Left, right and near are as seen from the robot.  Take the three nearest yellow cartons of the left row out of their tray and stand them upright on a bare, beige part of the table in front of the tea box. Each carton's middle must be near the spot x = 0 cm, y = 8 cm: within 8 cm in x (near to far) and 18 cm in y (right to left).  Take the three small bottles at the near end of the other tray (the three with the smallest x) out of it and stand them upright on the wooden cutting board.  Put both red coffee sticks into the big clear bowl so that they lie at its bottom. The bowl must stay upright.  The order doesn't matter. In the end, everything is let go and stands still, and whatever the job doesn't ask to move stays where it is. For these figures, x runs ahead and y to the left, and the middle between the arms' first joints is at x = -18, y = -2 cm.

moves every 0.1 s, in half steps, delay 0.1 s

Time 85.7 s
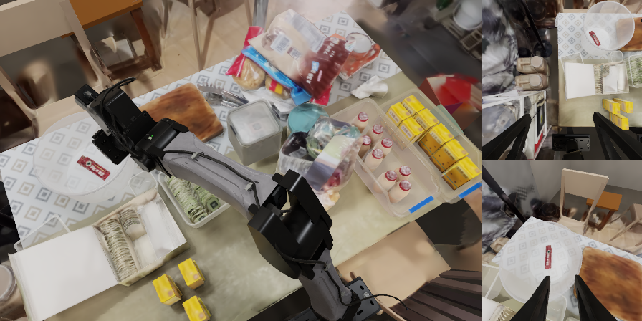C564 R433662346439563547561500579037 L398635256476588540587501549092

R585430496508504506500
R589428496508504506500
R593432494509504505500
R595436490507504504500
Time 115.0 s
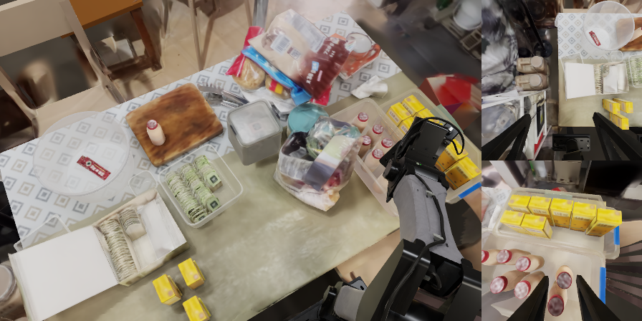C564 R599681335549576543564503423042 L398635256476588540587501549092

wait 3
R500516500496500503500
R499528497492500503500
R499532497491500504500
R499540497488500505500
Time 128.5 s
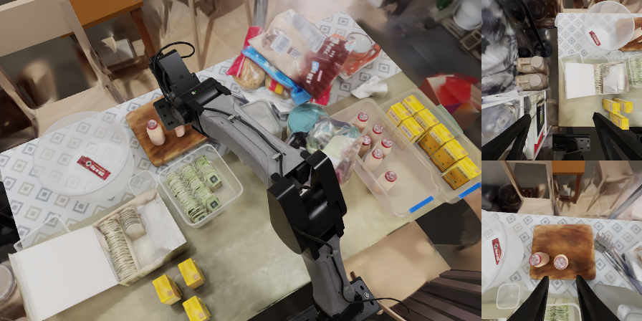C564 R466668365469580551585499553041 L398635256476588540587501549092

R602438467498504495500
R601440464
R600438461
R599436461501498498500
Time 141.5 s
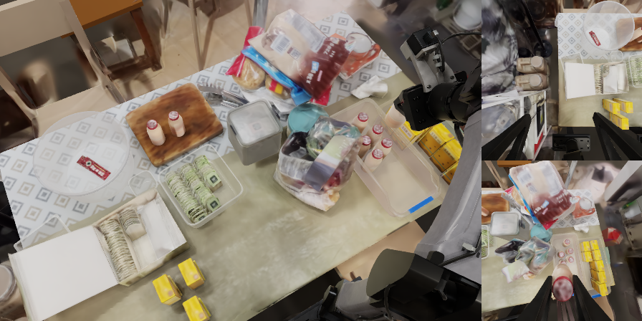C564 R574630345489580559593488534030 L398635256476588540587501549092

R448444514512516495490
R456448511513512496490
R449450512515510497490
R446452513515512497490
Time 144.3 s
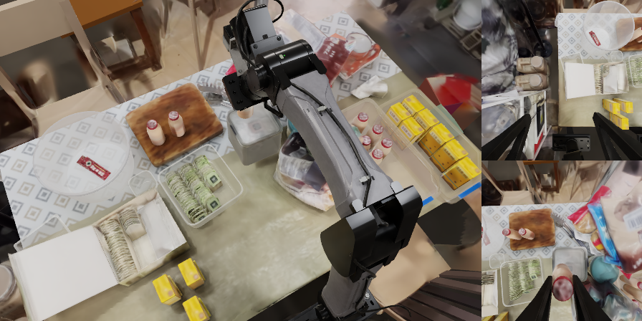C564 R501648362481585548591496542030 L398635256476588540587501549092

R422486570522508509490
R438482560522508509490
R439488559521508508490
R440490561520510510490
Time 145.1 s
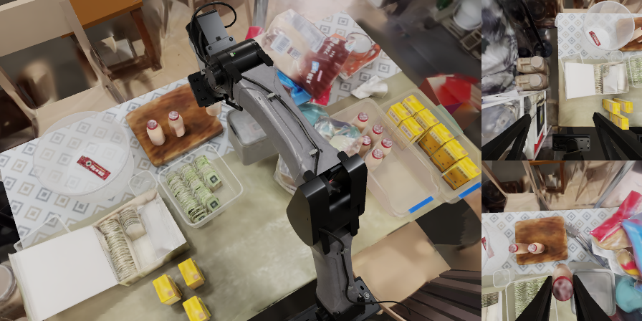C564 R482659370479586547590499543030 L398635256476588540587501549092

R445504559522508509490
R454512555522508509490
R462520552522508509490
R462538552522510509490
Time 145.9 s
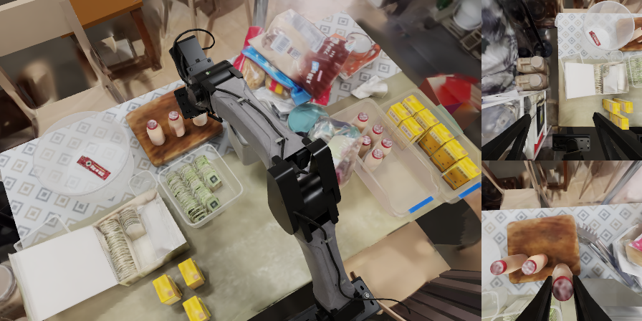C564 R474676375478586546590500543030 L398635256476588540587501549092

R477510540521508508490
R478508538521508508490
R482506536520508506490
R484508532518508505490
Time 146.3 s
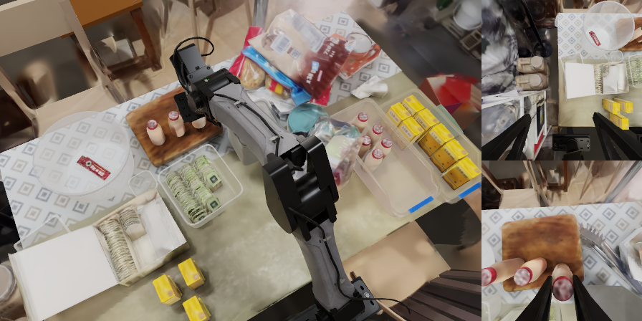C564 R473681376477585548590500543030 L398635256476588540587501549092

R485510530518508505490
R485510530518508505490
R485510530515508505490
R485504530515508505490
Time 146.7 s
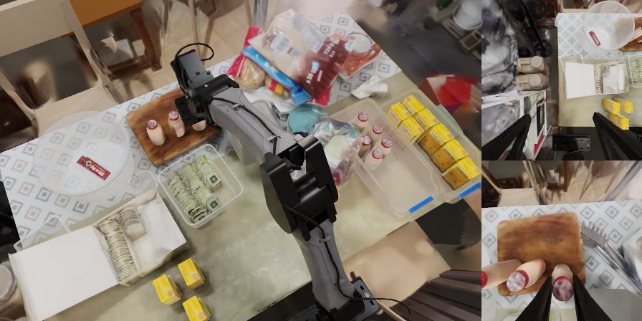C564 R473684376478585548590500543030 L398635256476588540587501549092

R485498533517508506490
R487498529516506504490
R488498528514506503490
R489498526514506503490
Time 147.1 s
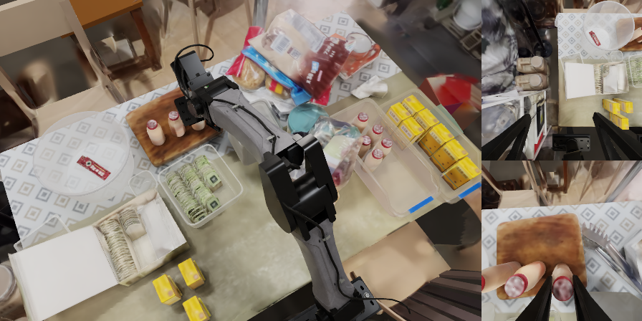C564 R472685377477584549590500543030 L398635256476588540587501549092

R489498526514506503490
R489498526514506503490
R491498522512506504490
R491498518510506503490
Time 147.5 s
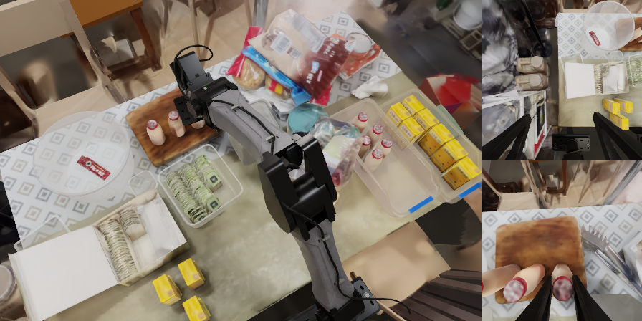C564 R472685379477582552591499542030 L398635256476588540587501549092

R495498511505504503490
R496498507
hold
hold
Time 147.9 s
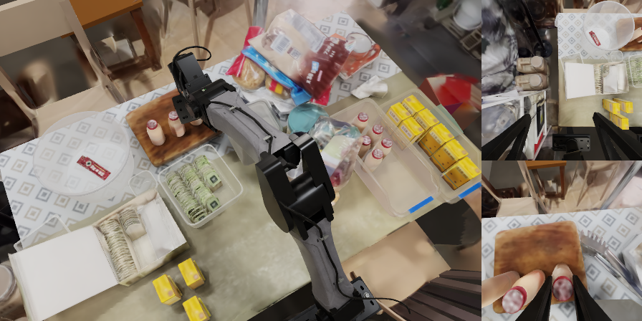C564 R471685380477581555592499540030 L398635256476588540587501549092

hold
hold
R500498500500500500514
R500500500500500500513
R501500498500500500510
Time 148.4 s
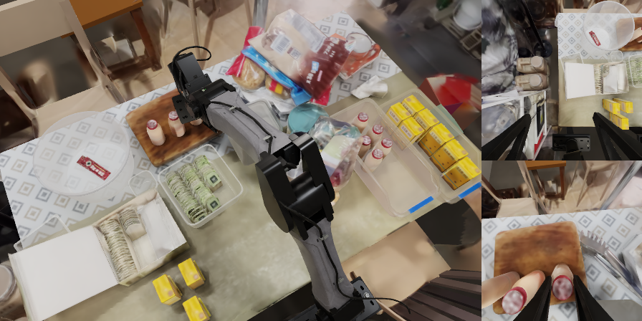C564 R471685380477580555592499540038 L398635256476588540587501549092

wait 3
R505478491
R508454484
R514420473
R520386461
R530356446
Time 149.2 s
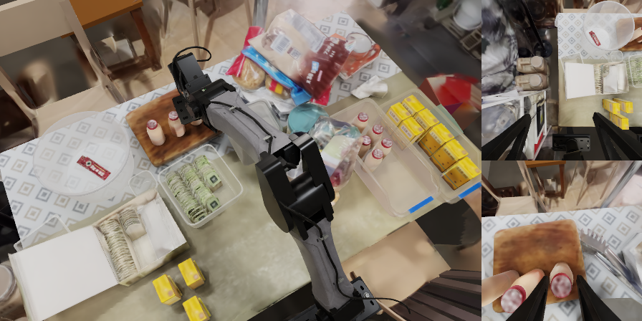C564 R472685378479583552592498540042 L398635256476588540587501549092

R524358456505500503500
R532354447507500504500
R541380438
R551400423
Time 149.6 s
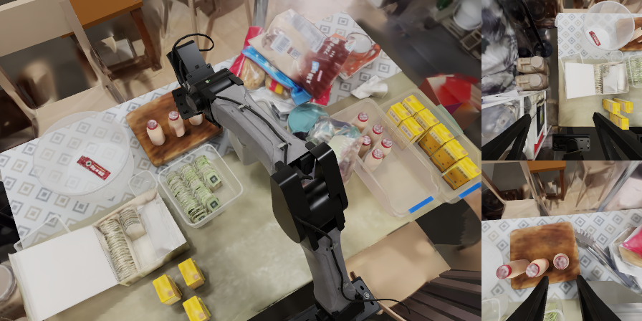C564 R474669374477580555592499540042 L398635256476588540587501549092

R545426433
R531446453
R520464470
R515478474
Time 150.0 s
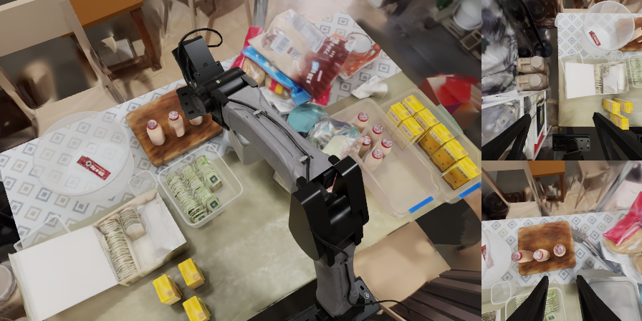C564 R478662369477580556592499540042 L398635256476588540587501549092

R515476474
R515476476
R514474478
R510472485
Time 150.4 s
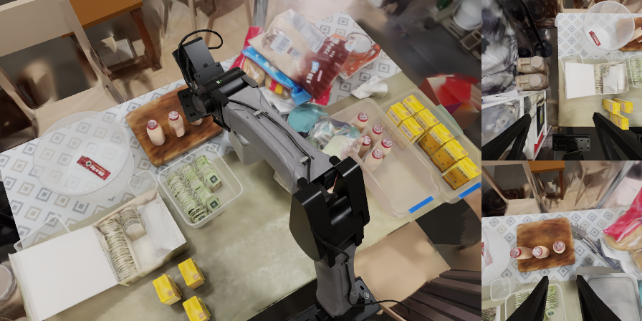C564 R479662367478581554592498540042 L398635256476588540587501549092

R505480494
R501496498
R499506502
R499508502
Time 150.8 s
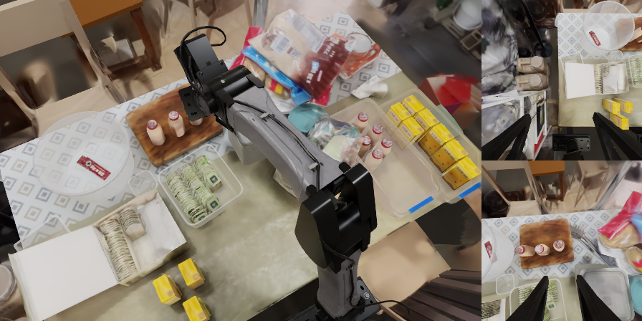C564 R480658365478580555592498540042 L398635256476588540587501549092

R498508504
R498506504
R498506504
R498506504
R498506504
R498506504
R498506504
R498506504
R498506504
R498506504
R498506504
R498506504
R498506504
R498506504
R499504502
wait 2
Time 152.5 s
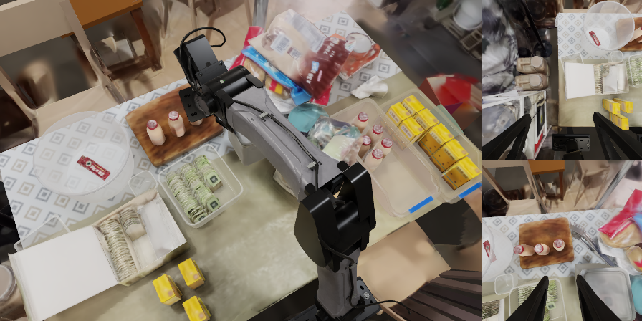C564 R480659365478581554592498540042 L398635256476588540587501549092

done
